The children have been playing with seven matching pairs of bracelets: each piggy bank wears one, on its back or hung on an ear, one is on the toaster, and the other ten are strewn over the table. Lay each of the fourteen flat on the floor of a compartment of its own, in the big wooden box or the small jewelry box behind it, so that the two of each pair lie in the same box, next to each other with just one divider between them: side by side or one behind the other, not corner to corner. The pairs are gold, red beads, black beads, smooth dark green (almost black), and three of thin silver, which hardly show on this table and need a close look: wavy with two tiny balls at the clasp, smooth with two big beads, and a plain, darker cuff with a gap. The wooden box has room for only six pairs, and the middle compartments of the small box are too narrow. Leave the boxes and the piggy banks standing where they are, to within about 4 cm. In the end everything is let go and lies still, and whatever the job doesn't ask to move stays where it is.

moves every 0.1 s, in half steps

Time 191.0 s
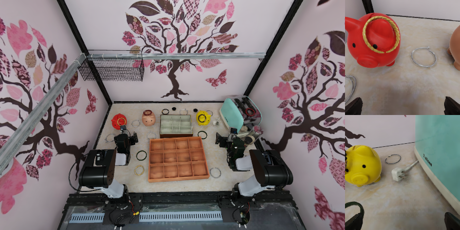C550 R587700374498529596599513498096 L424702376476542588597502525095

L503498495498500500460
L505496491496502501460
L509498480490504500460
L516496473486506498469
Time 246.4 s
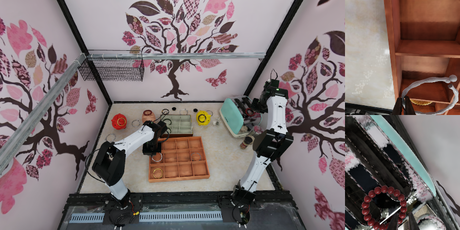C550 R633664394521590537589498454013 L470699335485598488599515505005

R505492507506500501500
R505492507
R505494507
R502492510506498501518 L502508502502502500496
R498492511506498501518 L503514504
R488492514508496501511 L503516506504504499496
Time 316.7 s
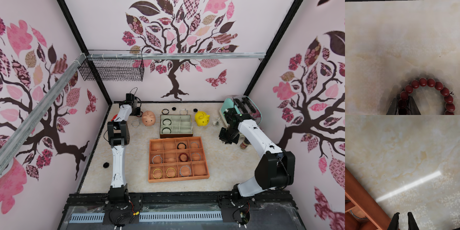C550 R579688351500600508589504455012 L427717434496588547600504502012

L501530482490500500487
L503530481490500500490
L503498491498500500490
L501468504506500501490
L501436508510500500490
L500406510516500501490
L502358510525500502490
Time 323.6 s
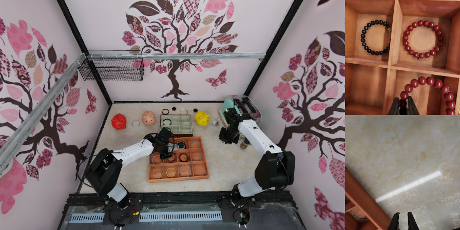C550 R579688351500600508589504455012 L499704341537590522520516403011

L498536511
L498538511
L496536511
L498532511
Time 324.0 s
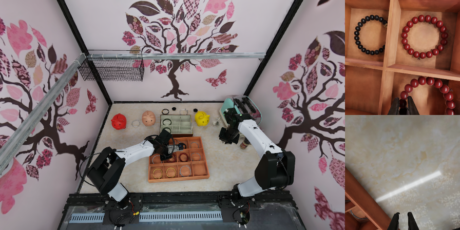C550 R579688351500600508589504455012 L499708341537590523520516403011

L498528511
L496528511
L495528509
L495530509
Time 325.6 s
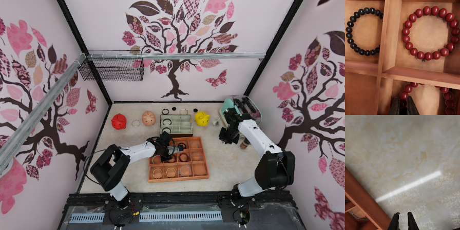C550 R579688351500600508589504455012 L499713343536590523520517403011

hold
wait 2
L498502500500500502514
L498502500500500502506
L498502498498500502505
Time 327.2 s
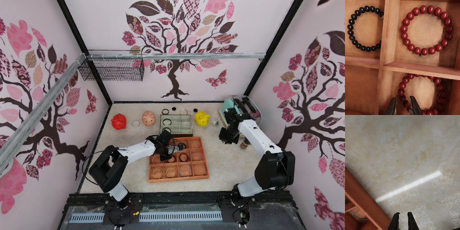C550 R579688351500600508589504455012 L498709342533592522519516403017

L499416518509490492500
L486426527510482490500
L462432551514462485500
L446432575517446481500
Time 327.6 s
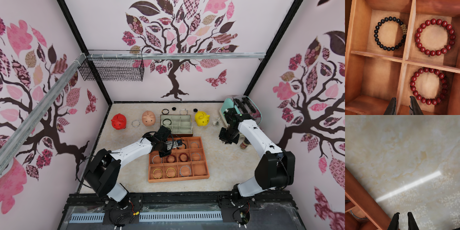C550 R579688351500600508589504455012 L496701346534590528528519406017

L423436595520426476500
L410444601524414473500
L396462600521406472500
L389472597521402470500
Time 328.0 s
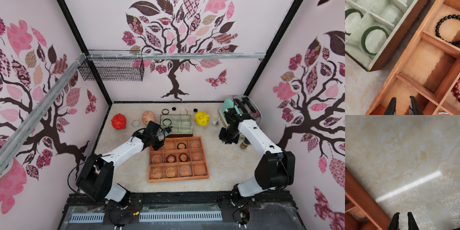C550 R579688351500600508589504455012 L481696360526584548565522427017

L385478595521400468500
L381480594523398468500
L378486593521398468500
L376498591519400468500
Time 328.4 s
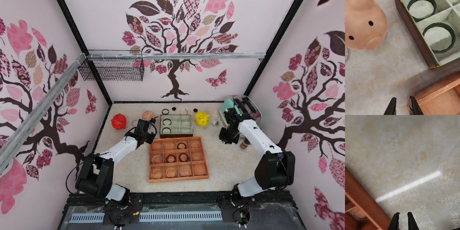C550 R579688351500600508589504455012 L462697373508579561594515468017

L375516587513400471500
L373524585510402474500
L383518588508406476500
L391504594511412480500
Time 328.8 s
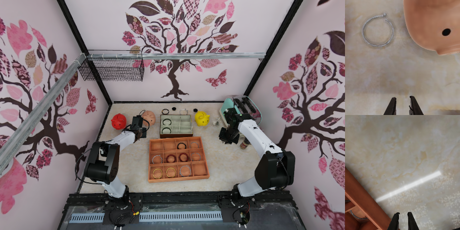C550 R579688351500600508589504455012 L443705384487581557599506514017

L406498590509422484500
L416504576504432487500
L431510559499442492500
L441512547493452495500
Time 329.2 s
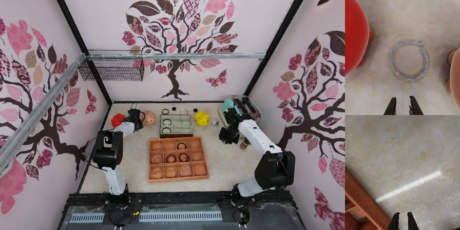C550 R579688351500600508589504455012 L432708397475582552590500544017

L451510535491462497500
L459508530492468499500
L465506520494474499500
L473506517494478501500
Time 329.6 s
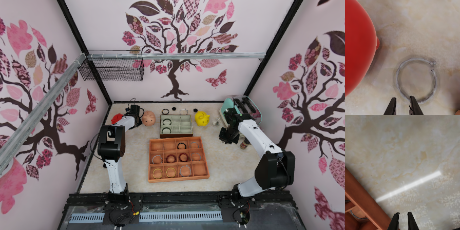C550 R579688351500600508589504455012 L427710403470584545584501555017

L477504510496484501500
L479502510498488502500
L480498503500490502500
L483494505503490504500
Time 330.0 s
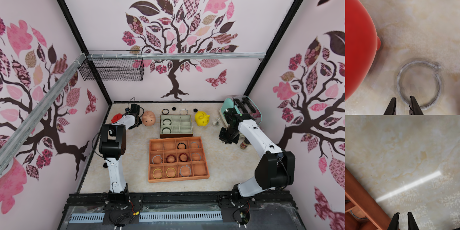C550 R579688351500600508589504455012 L427712403469585542582502557017

L485492505503492504500
L485492505503492504500
L487492506503492504500
L487492506503492504500
L487492506503492504500
L487492506502494502500
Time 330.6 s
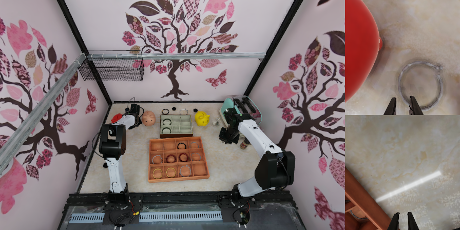C550 R579688351500600508589504455012 L426712403468585542582502558017

L487492506502494502500
L489492504502494502500
L488494502
L490496502
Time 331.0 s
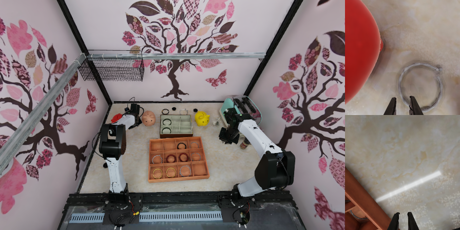C550 R579688351500600508589504455012 L426711404468585542581502558017

L491494504
L491494504
L491494504
L491496504
L491496504
L491496504
L491496504
L491494504
L490496502
L492496501
L496498501
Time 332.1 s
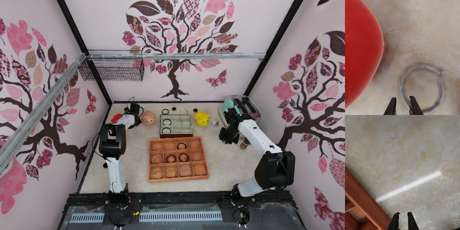C550 R579688351500600508589504455012 L425711404467585542580502559017

L496498501
hold
L496502501500500502509
L494508503500498502509
L492514503500498502505
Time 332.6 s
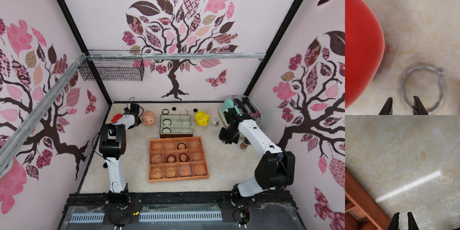C550 R579688351500600508589504455012 L425711404467585541580503560025

L491518504
L491514506
L491512508
L491514508
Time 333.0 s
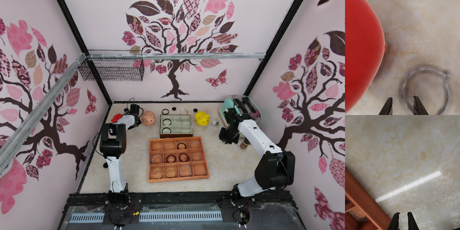C550 R579688351500600508589504455012 L424714404466585541580503560025

L493516505
L493518505
L495520505
L494518503
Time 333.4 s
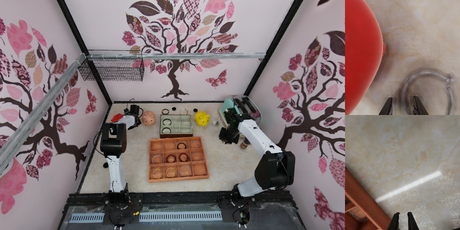C550 R579688351500600508589504455012 L423716405466585541579503561025

L498520498
L497520492498500500500
L498522488496502499500
L499526484492502499500
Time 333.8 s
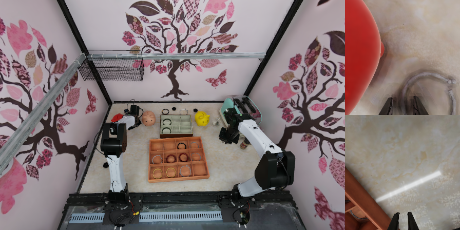C550 R579688351500600508589504455012 L423717406466585541579502561025

L500528480492502499500
L500500500500500500500
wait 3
L501510494496500499475
L502518487492502499475
